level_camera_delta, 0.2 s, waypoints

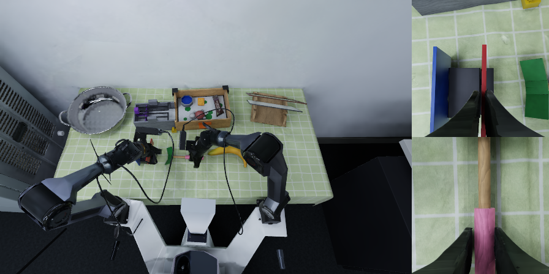R -48 922 375, -34 94 2, 2 -1 100, 17. L -226 834 375, 4 90 44, 99 0 -10, 4. Camera 938, 2 89 46, 100 -2 0

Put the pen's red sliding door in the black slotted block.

R500500500500500500483 L501508503502500499496
